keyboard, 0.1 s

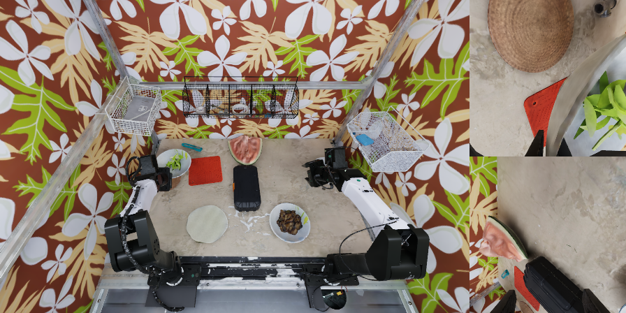R 315 713 490, -24 76 60, 25 65 -71, 56. L -311 762 495, 3 79 61, 2 -61 79, 6. Camera 904, 0 78 63, 100 1 0

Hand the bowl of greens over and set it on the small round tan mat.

R> d6 f3 e1 L> a9 f9 w1 q2 x6
